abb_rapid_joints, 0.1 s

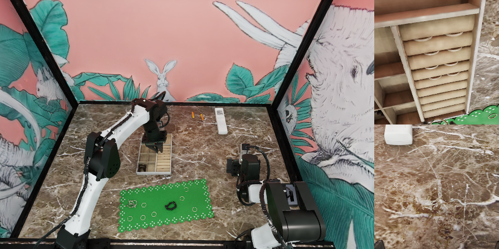R joints 3 86 19 34 8 0, 356 -312 57, 83 -10 -55, -7 -99 8, 91. L joints -31 142 133 -87 15 -24, 386 57 79, -21 -19 -96, -2 -98 20, 18. Camera -111 -60 884, 63 -1 -78, 1 -100 2
T_ROB_R: MoveAbsJ [3.1,86.2,19.2,34.1,8.2,-0.4], vmax, fine, tool0;
T_ROB_R: g_MoveTo 90.6;
T_ROB_L: MoveAbsJ [-31.1,142.1,133.4,-86.7,14.9,-23.9], vmax, fine, tool0;
T_ROB_L: g_MoveTo 17.9;

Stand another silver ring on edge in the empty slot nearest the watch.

T_ROB_L: MoveAbsJ [-30.5,146.6,138.8,-89.5,18.2,-22.8], vmax, fine, tool0;
T_ROB_L: g_MoveTo 13.6;
